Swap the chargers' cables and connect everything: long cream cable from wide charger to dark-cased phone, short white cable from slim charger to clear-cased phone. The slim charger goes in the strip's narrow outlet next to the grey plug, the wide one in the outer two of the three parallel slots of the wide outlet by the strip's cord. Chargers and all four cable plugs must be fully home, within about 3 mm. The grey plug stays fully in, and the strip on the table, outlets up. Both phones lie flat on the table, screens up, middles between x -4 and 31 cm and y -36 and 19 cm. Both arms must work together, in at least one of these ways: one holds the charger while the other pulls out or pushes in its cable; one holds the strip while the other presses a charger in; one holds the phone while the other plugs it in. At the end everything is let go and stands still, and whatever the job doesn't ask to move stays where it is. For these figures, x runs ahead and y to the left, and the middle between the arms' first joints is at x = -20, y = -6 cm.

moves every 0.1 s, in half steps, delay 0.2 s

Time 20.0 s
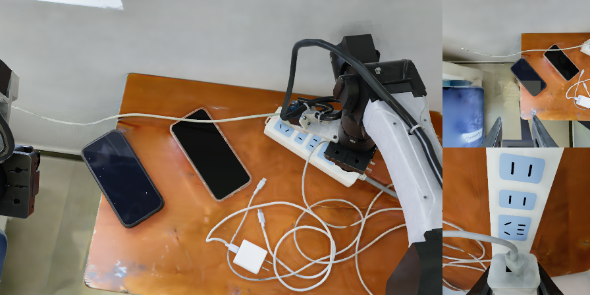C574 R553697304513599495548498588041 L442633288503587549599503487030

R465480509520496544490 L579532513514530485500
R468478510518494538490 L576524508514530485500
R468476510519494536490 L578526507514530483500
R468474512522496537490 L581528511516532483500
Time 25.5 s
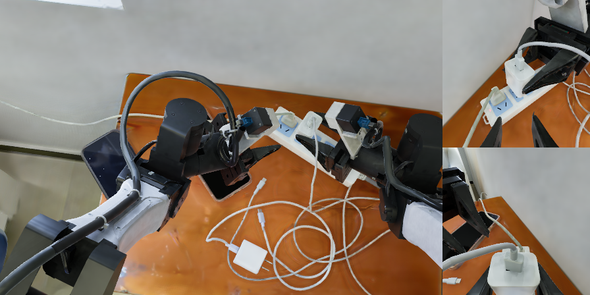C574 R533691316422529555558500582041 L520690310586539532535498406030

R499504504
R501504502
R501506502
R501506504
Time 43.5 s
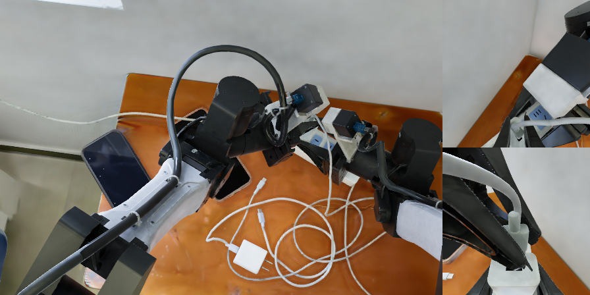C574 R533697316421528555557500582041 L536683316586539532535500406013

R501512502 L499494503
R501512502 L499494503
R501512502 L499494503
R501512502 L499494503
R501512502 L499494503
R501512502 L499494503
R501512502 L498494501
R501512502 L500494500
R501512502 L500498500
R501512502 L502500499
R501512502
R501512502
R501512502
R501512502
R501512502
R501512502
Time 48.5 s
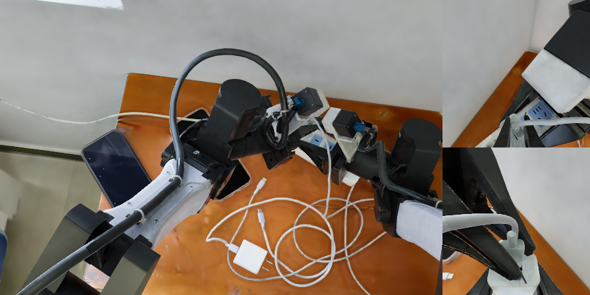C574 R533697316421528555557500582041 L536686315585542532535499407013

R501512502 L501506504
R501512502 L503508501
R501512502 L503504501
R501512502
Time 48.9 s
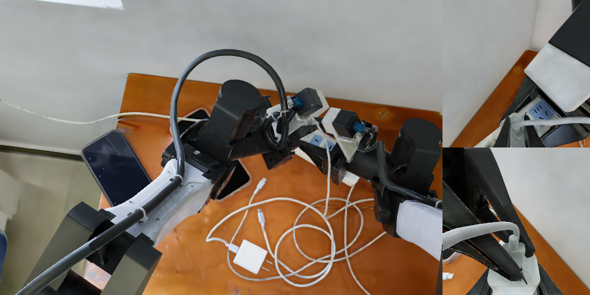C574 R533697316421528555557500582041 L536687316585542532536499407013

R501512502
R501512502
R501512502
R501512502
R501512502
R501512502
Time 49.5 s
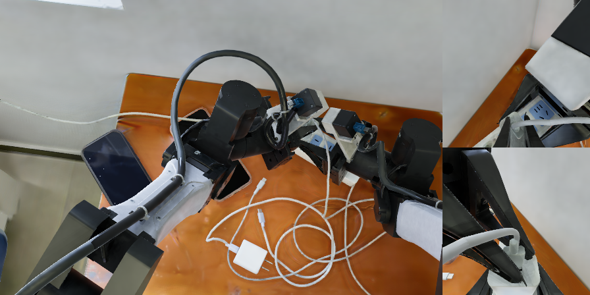C574 R533697316421528555557500582041 L536688316585542532536499407013

R501512502
R501512502
R501512502 L501496502
R501512502
R501510502
R501512502497502497522 L500496500500500500517
R501510502497502497522 L501496502500500500517
R501510504497502497519 L501496502500500500513
R497488505 L501494502
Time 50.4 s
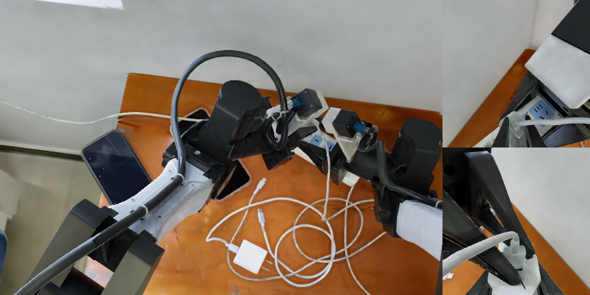C574 R534699316422529555558501582052 L536688316585542532536498407021

R497486505 L501494502
R497486505 L501494502
R497486505 L501494502
R497486505 L501494502
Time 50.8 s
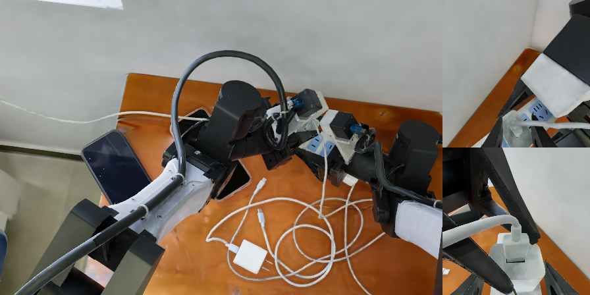C574 R534701316423531555558500581062 L536689316585542531535498407028

R497484505 L484486495
R497484505 L465478488
R497478503504498505500 L448468481
R496470501506496505500 L433460475
R508466491504496505500 L428456476506498498500
R522460483504496505500 L427460474504498501500
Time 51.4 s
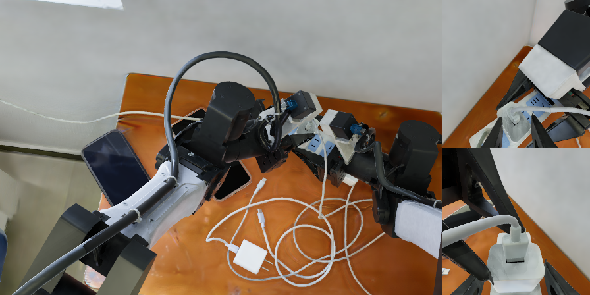C574 R534701316423531555558500581062 L533687314585543531535497407028

R535452472506494506500 L420466472503494501500
R549446464508496506500 L413466475503492503500
R550440466510494505500 L415468476503490503500
R544434467514492504500 L416468478503490503500
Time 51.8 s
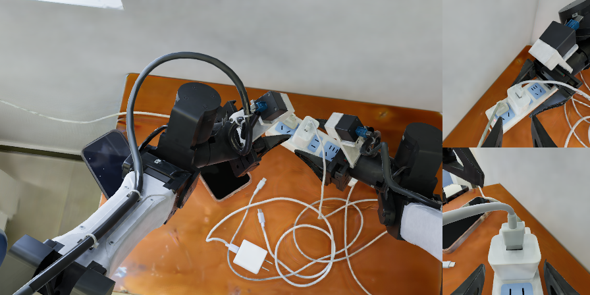C574 R537701314423533555559503581062 L521682311584543533538497408028

R541428471518492503500 L415470476501490504500
R541420471522490504500 L409472476501488504500
R528420483526490502500 L435478480503492503500
R523402487526488496500 L437480480503492503500
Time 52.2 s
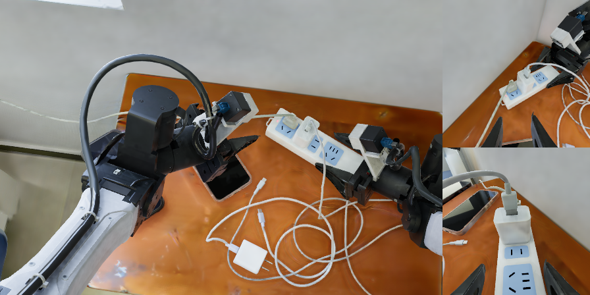C574 R545701307424536554561509579062 L508676309580546539545497411028

R521386487522486491500 L432484475501492504500
R529370497527488485500 L420480477501490504500
R532350515531488472500 L428476478503492503500
R525364528538488474500 L456488480
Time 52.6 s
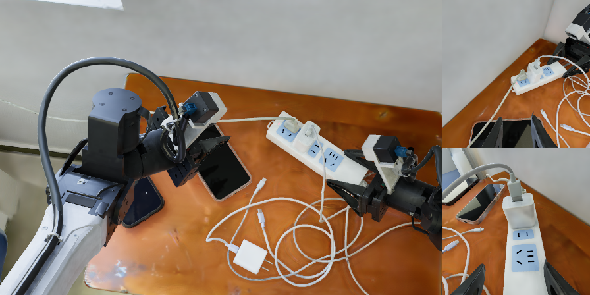C574 R549699300423542548559519578062 L497673308577547543550497414028

R525354532540488467500 L462492480503498501500
R519382528534490475500 L473500481
R512380517528492470500 L481500485
R502376508522490464500 L491502484
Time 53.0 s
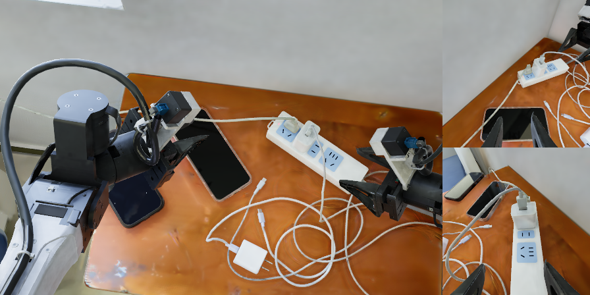C574 R551690298426552542557516580062 L489669307575548546553498416028

R490378495517490459500 L493506485
R479384492519488454500 L493504485
R469402482515490454500 L491506486
R465416475511492455500 L495504489
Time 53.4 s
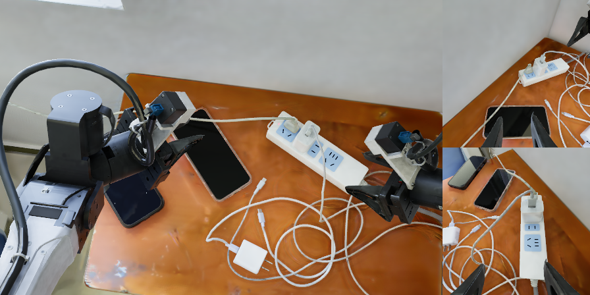C574 R551683294434567534556514582062 L488669307575548546553498415028

R463422476509496455500 L496504493
R461426476506498458500 L499504496
R458432479507500460500
R457438482505502461500
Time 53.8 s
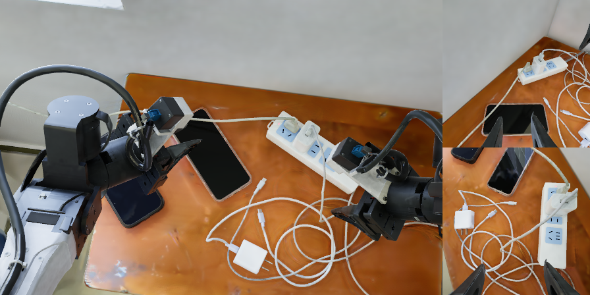C574 R543680284451584521551509586062 L488669305575548546553499415028

R453444483505504463500
R450448488506506465500
R446456494506506465500
R443468497505506467500
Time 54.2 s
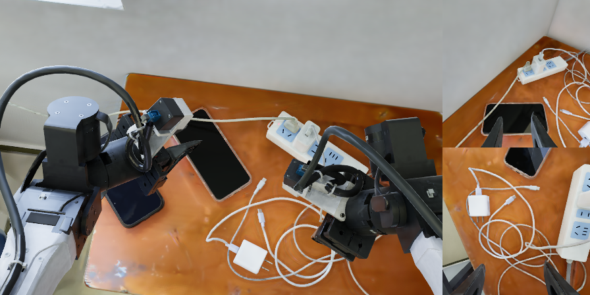C574 R535681275473596507547507588062 L487670305575548546553498415028

R437484501501508468500
R433494500499510469500
R428496504499510471500
R423498503500510473500
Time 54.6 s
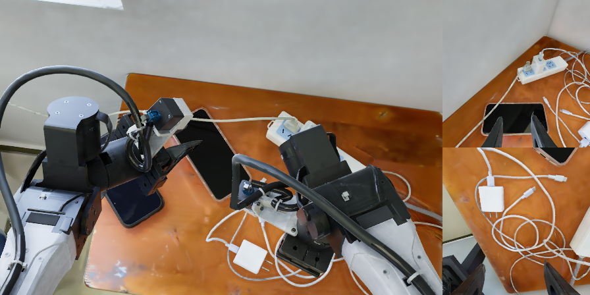C574 R527684268499600496545505589062 L487670305575548546553498415028

R424506505501510477500
R427510508504510484500
R443500511509510495500
R455500518512510505500
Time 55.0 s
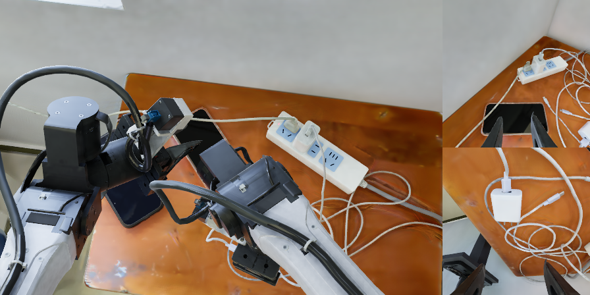C574 R518691264523596485544504590062 L487670305575548546553498415028

R462500520514510510500
R462504520513508515500
R464504518511506515500
R469494514511504515500
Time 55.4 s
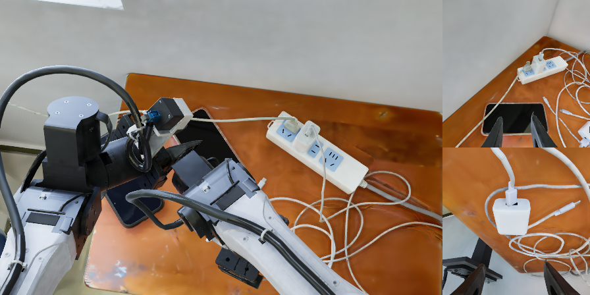C574 R516696263531593482546501589062 L487670305575548546553498415028

R472496511509504514500
R472496511509504516500
R472500511509504516500
R474500510507504517500
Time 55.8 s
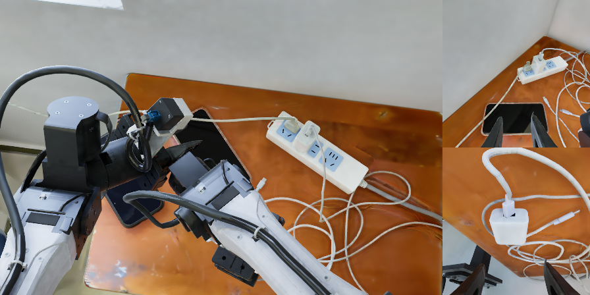C574 R515699264531593483546500589062 L487670305575548546553498415028

R474500510507504517500
R474498510507504517500
R472492511507504517500
R472486511509504516500
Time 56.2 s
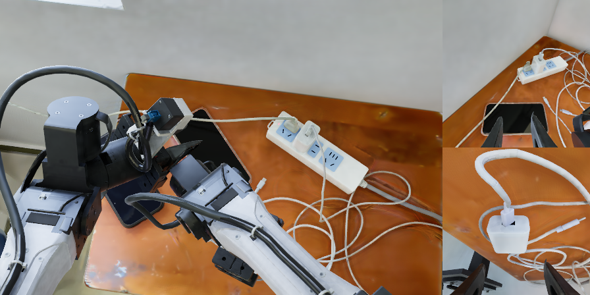C574 R515702264531593483546500589062 L487670305575548546553498415028

R473484513509504516500
R470482511509504516500
R471482513509504516500
R471482513509504516500
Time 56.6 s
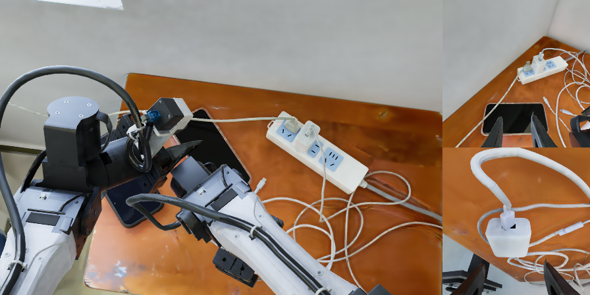C574 R515703263532593483546500589062 L487670305575548546553498415028

R474480510507502515500
R478480509506502513500
R480480508506502513500
R484480509505502511500
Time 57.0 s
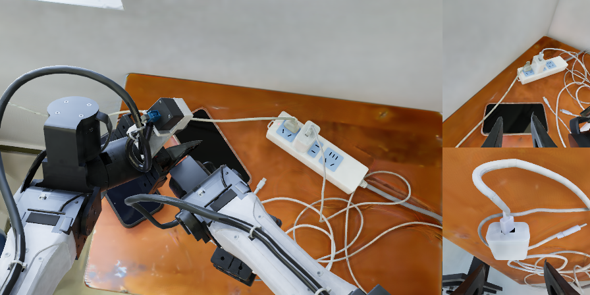C574 R514703264530594484547500588062 L487670305575548546553498415028

R488482508504500507500
R494490506
hold
hold
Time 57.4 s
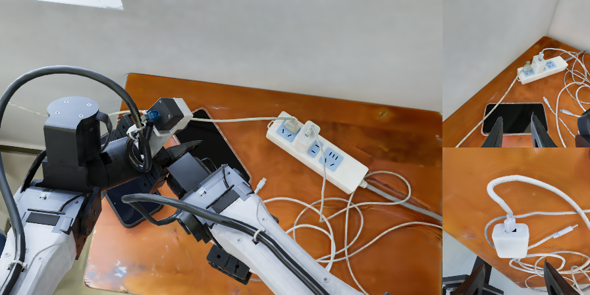C574 R511701265525596486548500588062 L487670305575548546553498415028

hold
R501516496
R498528492
R501528489499498498500
R509534481494498495500
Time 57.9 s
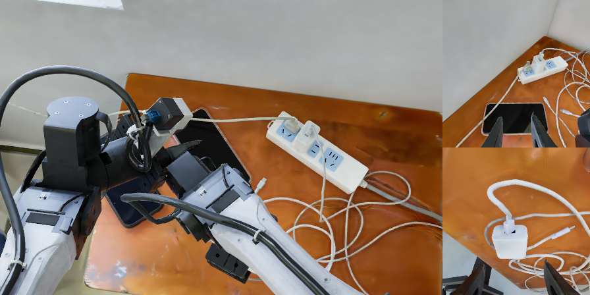C574 R510701266524596488548499588062 L487669305575548546553499416028

R510538478494498494500
R510538478494498494500
R512534477491498492500
R514536479491498492500
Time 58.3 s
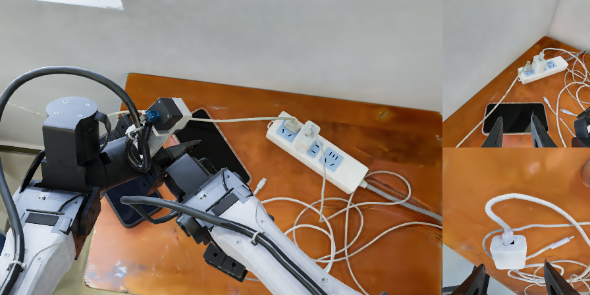C574 R509703267522597490547498588062 L487669305575548547554499416028

R512540479491498492500
R514544479491498492500
R516544478491498490500
R518540478489498491500
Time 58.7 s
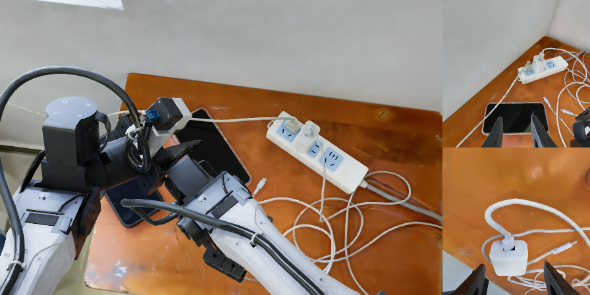C574 R509705267521597491547498588062 L487669305575548547554499416028

R518536478488498489500
R518534478488498489500
R518534478488498489500
R518534478488500489500
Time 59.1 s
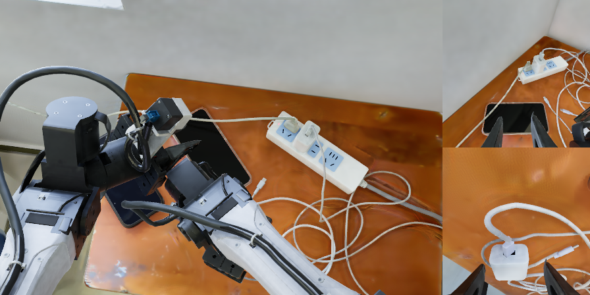C574 R509706267521597491547498588062 L487669305575548547554499416028

R518534478488498489500
R515528481491500490500
R510514491496500495500
R506504498
hold
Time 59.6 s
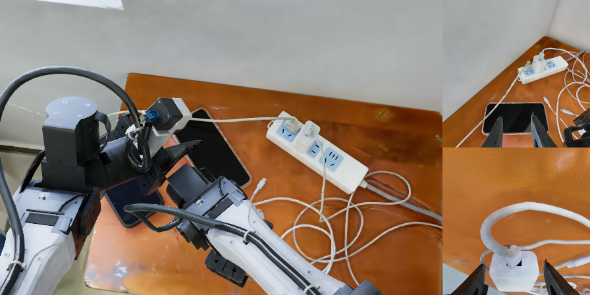C574 R510710264525596487546500589062 L487669305575548547554499416028

hold
hold
hold
R501500502500500500460
R501498502500500500460
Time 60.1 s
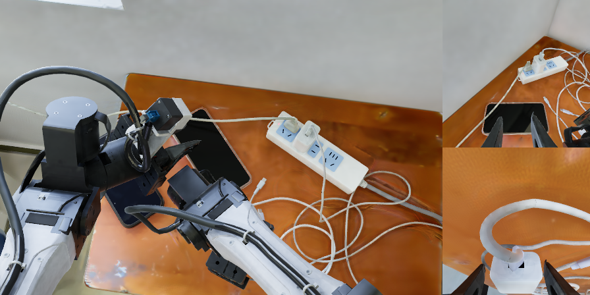C574 R511710263525596486546500589062 L487669305575548547554499416028

R499498503500500500460
R498500501500500500460
R499500503501500502460
hold
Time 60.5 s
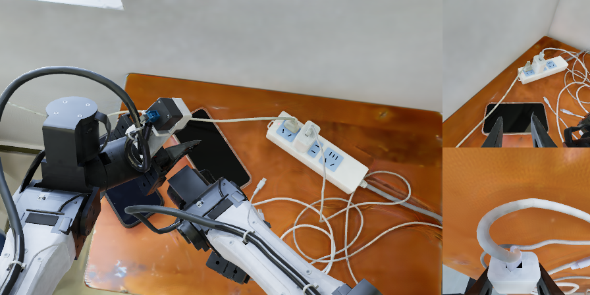C574 R511710264525596486546500589043 L487669305575548547554499416028

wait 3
R498476501503498510490
R498452501507498517490
R497438503511494530490
R495428512516494543490
R496438516517492549490
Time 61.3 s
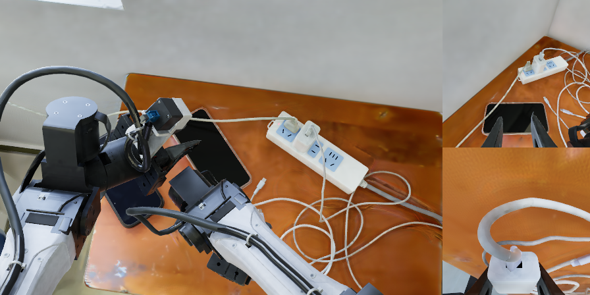C574 R511709263522597488546501589043 L487669305575548547554499416028

R499452509515490550490
R497464503513488548490
R496468501511488549490
R493468504513486550490
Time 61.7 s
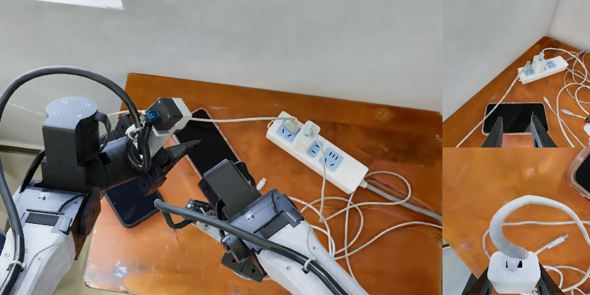C574 R511701267499600500544501590043 L487669305575548547554499416028

R492466502514486552490
R490466501515486554490 L499498475500502500500
R490466501515484554490 L497496451501506497500
R487466500513484548490 L495494422503510497500
